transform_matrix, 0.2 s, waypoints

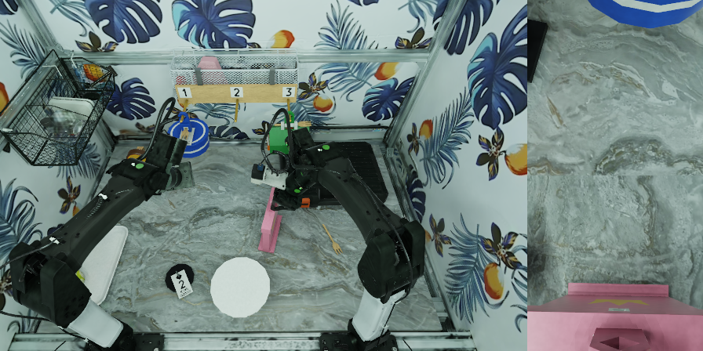R 339 -95 207, 10 47 -88, 98 -21 0, 47. L 405 185 228, 63 6 -78, 17 -98 7, 55. Camera -127 -58 898, 63 0 -78, -1 -100 0
right matrix: 0.188 0.977 0.102 0.339 0.855 -0.214 0.472 -0.095 0.483 -0.002 -0.875 0.207; gripper: 0.047
left matrix: 0.759 0.175 0.627 0.405 0.179 -0.982 0.057 0.185 0.626 0.069 -0.777 0.228; gripper: 0.055

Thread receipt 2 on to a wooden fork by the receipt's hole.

right matrix: 0.189 0.977 0.103 0.337 0.852 -0.215 0.478 -0.099 0.489 -0.002 -0.872 0.220; gripper: 0.048
left matrix: 0.810 0.243 0.533 0.361 0.240 -0.968 0.076 0.188 0.535 0.066 -0.842 0.212; gripper: 0.056
